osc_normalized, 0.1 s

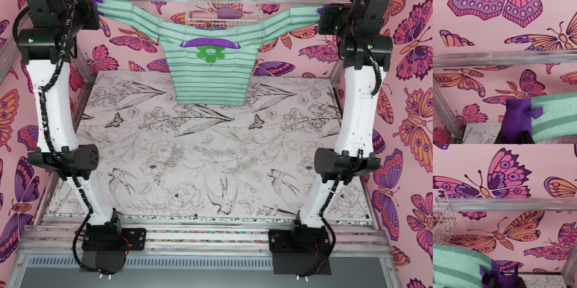R 491 -322 513, 97 1 -25, 1 -100 -1, 11. L 492 323 512, 97 -1 -24, -1 -100 0, 11. Camera -183 -13 926, 52 -1 -86, 1 -100 2

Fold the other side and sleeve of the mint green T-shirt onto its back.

[0.000, 0.000, 0.000, 0.000, 0.000, 0.000, 1.00, 0.000, 0.000, 0.000, 0.000, 0.000, 0.000, 1.00]
